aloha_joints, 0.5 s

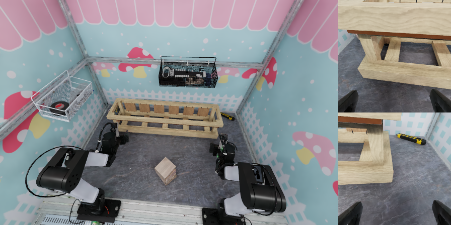R joints -3 88 18 48 6 -5, 371 -344 79, 91 -16 -38, -12 -98 13, 94. L joints -3 88 22 47 -11 -4, 394 312 97, 93 13 -33, 14 -99 -1, 94. Camera -105 -41 824, 70 4 -72, 7 -100 1
[-0.057, 1.543, 0.390, 0.815, -0.183, -0.066, 1.00, -0.059, 1.528, 0.308, 0.835, 0.111, -0.089, 1.00]

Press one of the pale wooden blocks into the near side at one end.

[-0.039, 1.335, 0.396, 0.531, 0.083, 0.062, 0.61, 0.024, 1.296, 0.390, 0.232, 0.216, 0.097, 1.00]
